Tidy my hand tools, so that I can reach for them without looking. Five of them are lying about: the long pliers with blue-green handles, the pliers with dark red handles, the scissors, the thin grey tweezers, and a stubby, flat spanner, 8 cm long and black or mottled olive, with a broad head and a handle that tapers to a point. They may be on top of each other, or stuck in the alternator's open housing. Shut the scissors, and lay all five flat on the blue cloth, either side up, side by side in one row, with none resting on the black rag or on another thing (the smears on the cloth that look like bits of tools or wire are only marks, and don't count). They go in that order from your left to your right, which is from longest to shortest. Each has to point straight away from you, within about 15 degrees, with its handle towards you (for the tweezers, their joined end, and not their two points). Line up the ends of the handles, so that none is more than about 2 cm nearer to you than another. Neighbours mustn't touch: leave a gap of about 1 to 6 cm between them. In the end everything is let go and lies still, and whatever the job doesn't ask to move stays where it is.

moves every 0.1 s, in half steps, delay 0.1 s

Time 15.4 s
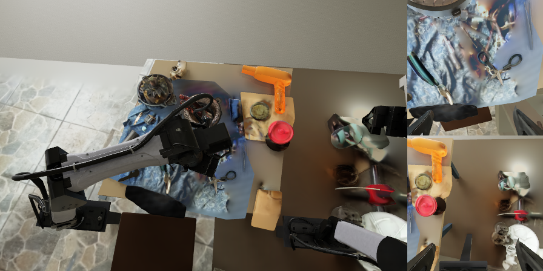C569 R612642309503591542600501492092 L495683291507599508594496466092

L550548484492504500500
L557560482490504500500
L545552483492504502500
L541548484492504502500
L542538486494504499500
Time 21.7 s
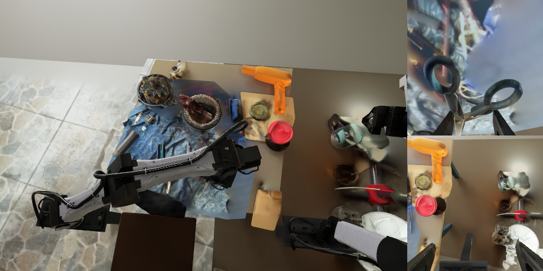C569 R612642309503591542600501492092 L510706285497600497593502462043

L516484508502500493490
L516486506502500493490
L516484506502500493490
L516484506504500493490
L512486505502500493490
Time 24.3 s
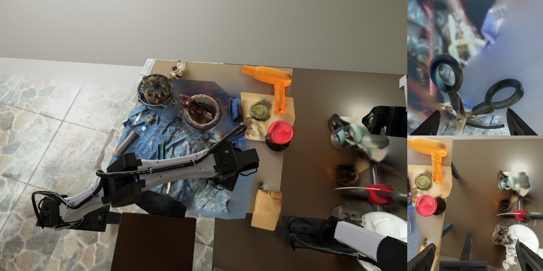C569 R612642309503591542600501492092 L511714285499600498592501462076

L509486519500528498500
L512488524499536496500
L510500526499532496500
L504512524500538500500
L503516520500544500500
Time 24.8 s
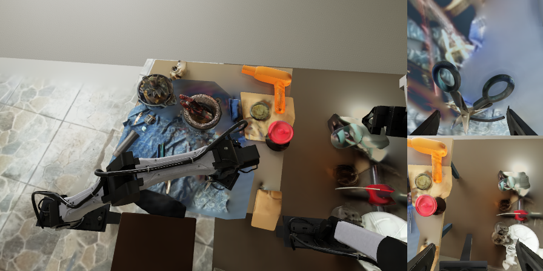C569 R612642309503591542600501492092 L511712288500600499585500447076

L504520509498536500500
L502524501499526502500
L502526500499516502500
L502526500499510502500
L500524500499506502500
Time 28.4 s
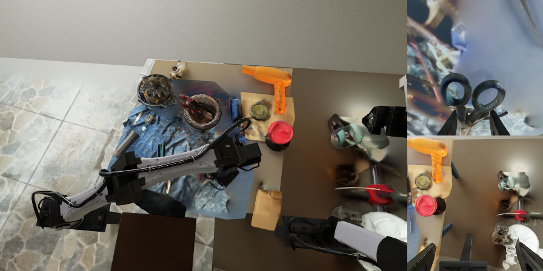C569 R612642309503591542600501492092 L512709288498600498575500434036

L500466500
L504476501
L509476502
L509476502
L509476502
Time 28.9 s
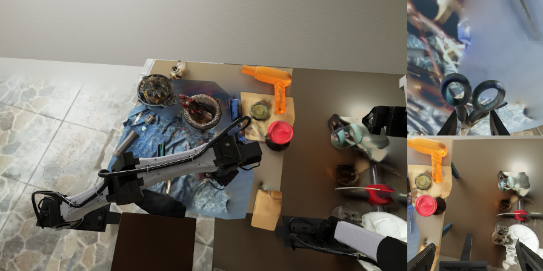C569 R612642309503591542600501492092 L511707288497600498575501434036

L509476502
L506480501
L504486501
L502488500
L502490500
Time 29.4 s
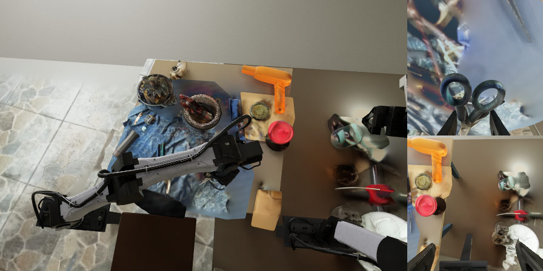C569 R612642309503591542600501492092 L511706288498600498575500434036

L502490500
L502490500
L502490500
L502490500
L502490500
L502490500
L502490500
L500490500
L502490500
L502490500
L502492500
L502492500
L500494500
L500496500
hold
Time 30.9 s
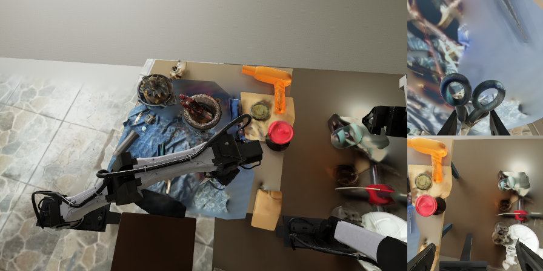C569 R612642309503591542600501492092 L512704288500600499575499434036

L498504499
L498508499
L500508500
L498508500499528502490
L500508500499556502490
L500508500499590502490
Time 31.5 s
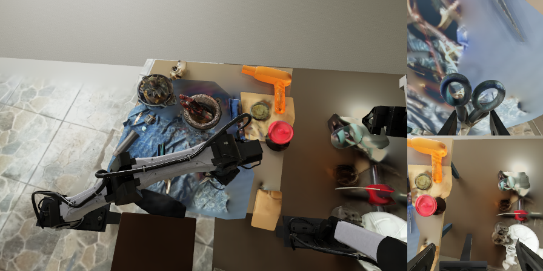C569 R612642309503591542600501492092 L511704288499600499569500427036

L502508500499614502490
L502510500499630502490
L502512500499640502490
L502514500499644502490
L500514500499644502490
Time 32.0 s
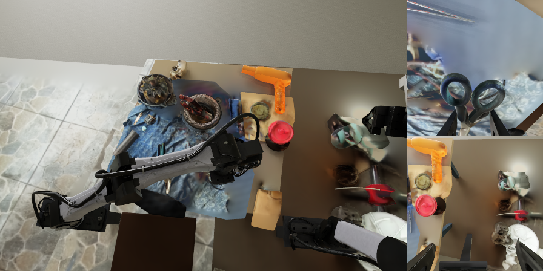C569 R612642309503591542600501492092 L512703289498600499493499400036

L498514499500646502490
L496514499501646504490
L485510499501612504490
L478502503500576502490
L465500508500558502490
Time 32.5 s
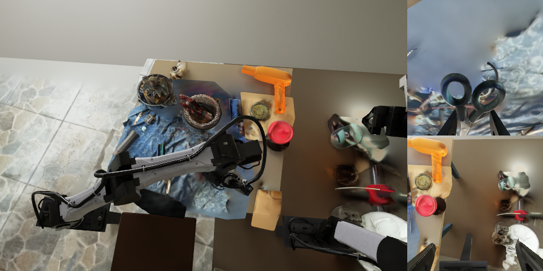C569 R612642309503591542600501492092 L510704289497600500430497428036

L456496515500554502490
L445498521500554502490
L441502527500556502490
L438506525499558502490
L438508523499560502490
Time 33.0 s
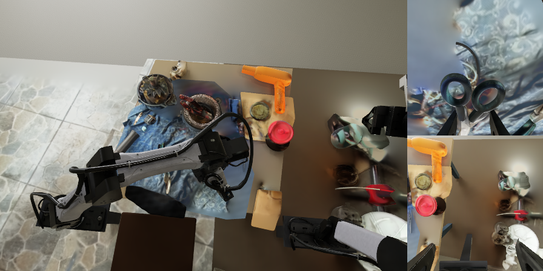C569 R612642309503591542600501492092 L500703292497600500411498455036

L437520519499558502490
L438528517499554502490
L453526511497542505490
L466534506497532505490
L478538503497522505490
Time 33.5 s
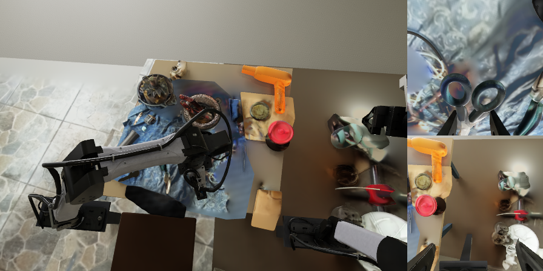C569 R612642309503591542600501492092 L493706295498600501402498478036

L478540501497516505490
L478536503497512505490
L481532505497508505490
L483528504497506505490
L489526507499504502490
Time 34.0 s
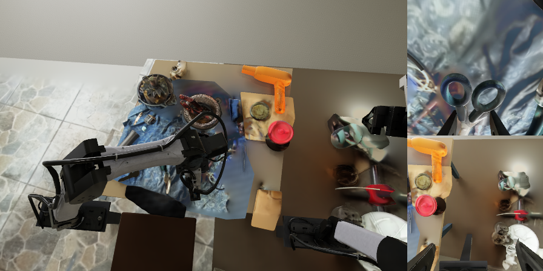C569 R612642309503591542600501492092 L491710294497600501401497486036

L493528506
L497530505499502502490
L495530505
L490528502
L488530501498500507490
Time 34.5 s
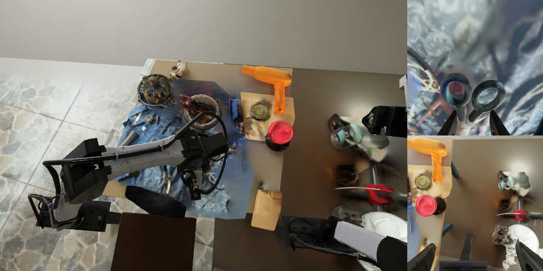C569 R612642309503591542600501492092 L492711295499600502401499487036

L488530501498500507490
L486530501498500507490
L486530501498500507490
L486526501498500507490
L490522502497500505490
L492520502
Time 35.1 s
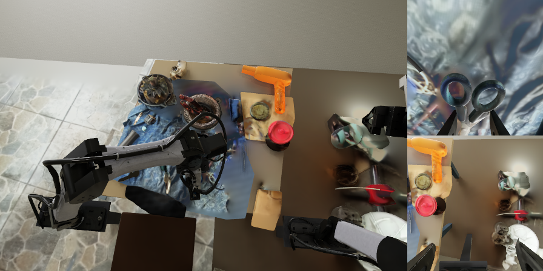C569 R612642309503591542600501492092 L491713295498600501401498487036

L494516499
L497510497
hold
hold
hold
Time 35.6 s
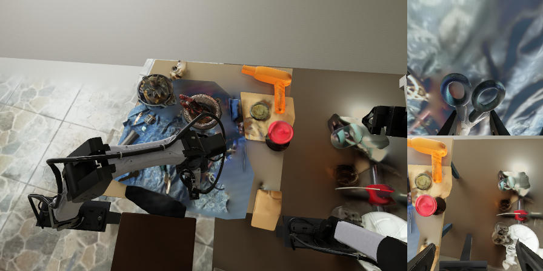C569 R612642309503591542600501492092 L491714295497600501401497487036

L502500500500500500515
L502500500500500500515
L502500500500500500513
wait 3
L511482503501500496500
L520464505504500491500
L522444507503500489500
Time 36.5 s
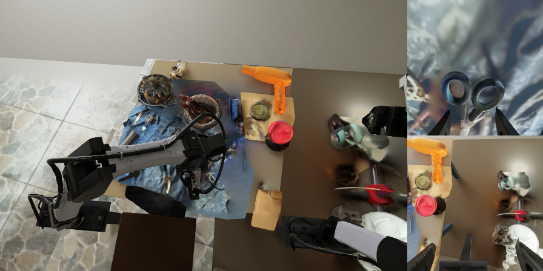C569 R612642309503591542600501492092 L491714296497600501401497487049

L520428507503500489500
L489438505502498493500
L462452505501496498500
L433454512500494498500
L419452522501492498500
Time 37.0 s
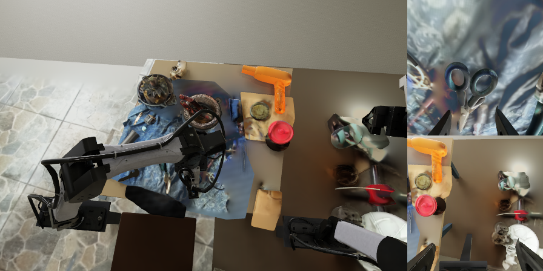C569 R612642309503591542600501492092 L485709297495600500401495485049

L420450526503492495500
L427456522502494493505
L436466517502496493505
L446474515504496493500
L457476510504498493500
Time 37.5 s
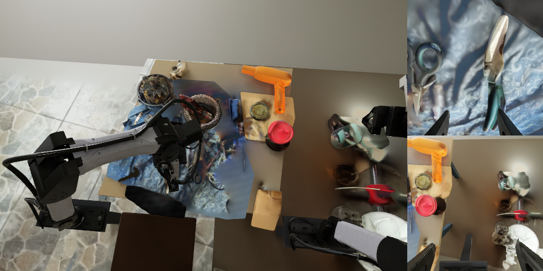C569 R612642309503591542600501492092 L470707300494600498402494479054

L465474508504498493500
L471474509504498493500
L481476509504498493500
L485478508504500493500
L485480506505500495500
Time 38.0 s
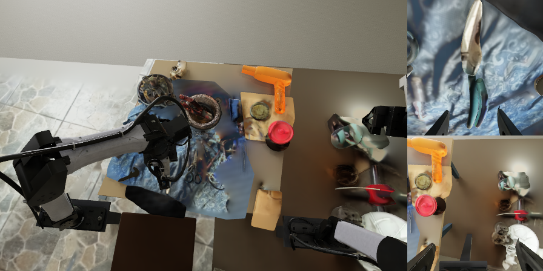C569 R612642309503591542600501492092 L465707301494600498403494478054

L483482506505500495500
L483482506504500493500
L481482509504500493500
L487478507505500495500
L493478506505500495500
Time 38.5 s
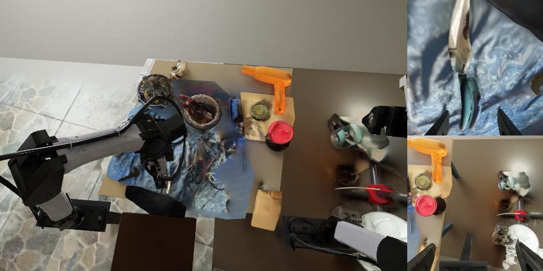C569 R612642309503591542600501492092 L462708302494600498403494478054

L497478503505500495500
L499478502505500495500
L499476502505500495500
L497476503505500495500
L497480503503500495500
L496490501
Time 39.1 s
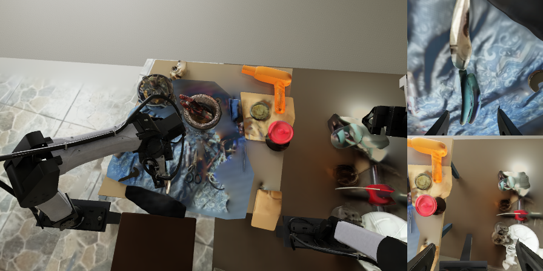C569 R612642309503591542600501492092 L462705303497600500403497478054

hold
hold
hold
hold
L500518498499500502500
L498534499
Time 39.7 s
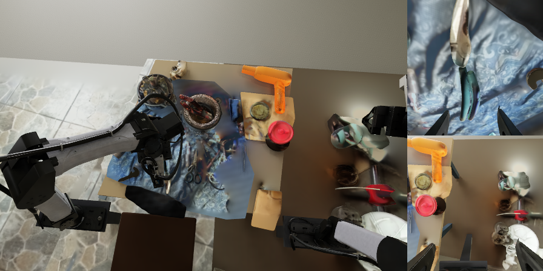C569 R612642309503591542600501492092 L462705302497600500403497478054

L497542497497500505500
L497544495496500507500
L497544497496500507500
L497546495496500507500
L495544495496500507500
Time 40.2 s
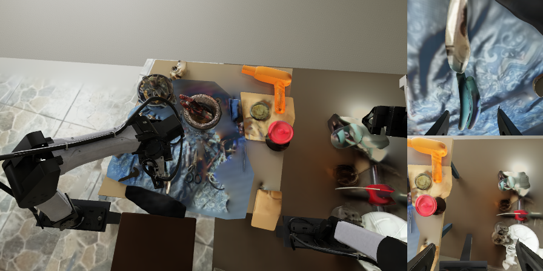C569 R612642309503591542600501492092 L462710302497600500403497478054

L495542495496500507500
L497536495496500507500
L500530498499500502500
L507524502500500500500
L502520501
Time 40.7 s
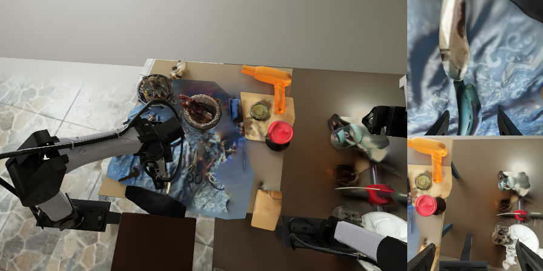C569 R612642309503591542600501492092 L462713303498600501403498478054

L502516500
L500516500
L500518500
L500516500
L500516500
L500516498
L500512500
L502506500
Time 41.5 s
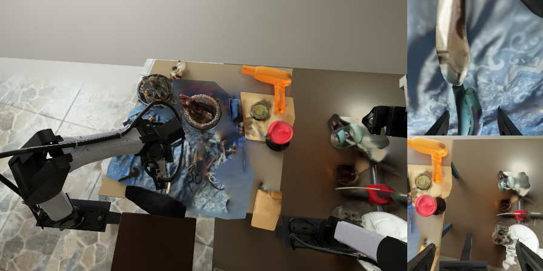C569 R612642309503591542600501492092 L462715303496600500403496478054

hold
hold
hold
hold
L502500501502500500460
L502500501502500500460
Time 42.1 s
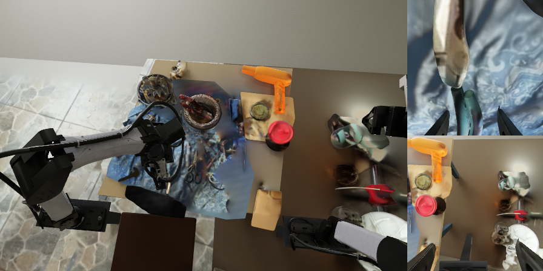C569 R612642309503591542600501492092 L462715303497600500403497478034

L500498500500500500466
L500498498500500500470
L500498498500500500470
L500498498500500500470
L505488503501500498490
L512478507503500495490
L517464510506500492490
L520448514508500490490
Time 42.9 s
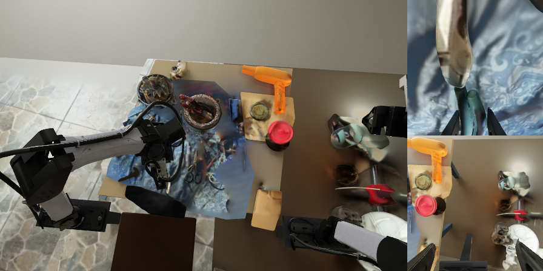C569 R612642309503591542600501492092 L462715303496600500403496478030

L522438513507500488490
L522428513507498488490
L516434508506500490490
L514442507506500490490
L509452504504500493490
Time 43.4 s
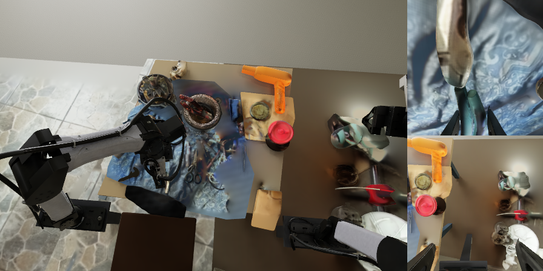C569 R612642309503591542600501492092 L462710303494600499403494478030

L507458504504500493490
L514460507506500490490
L517460510507500488490
L519460510507500488490
L517460510507500488490
L517460510507500488490
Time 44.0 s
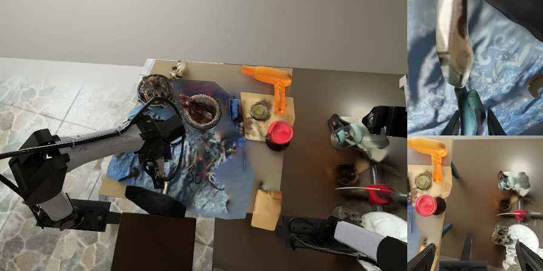C569 R612642309503591542600501492092 L461709302492600497403492478030

L516466508507500488490
L512478505504500493490
L504492501
hold
hold
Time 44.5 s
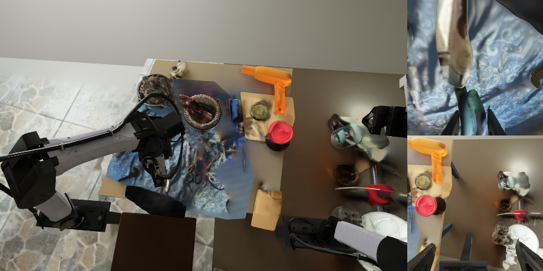C569 R612642309503591542600501492092 L463705303497600501403497478030

hold
L498502499498492500490
L497504497498486500490
L495506495498474500490
L492506494498462500490
L490508494499452502490
L488508493499446502490
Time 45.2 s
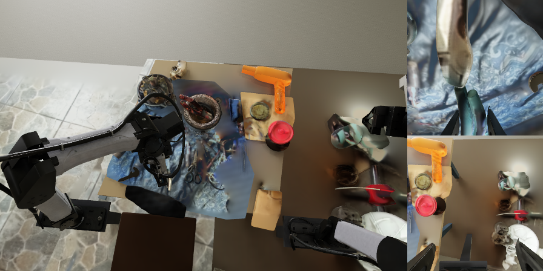C569 R612642309503591542600501492092 L462705303497600501407497464030

L488508493498442500490
L488506493498440500490
L486508491497438503490
L486508491497438503490
L486510493497438503490
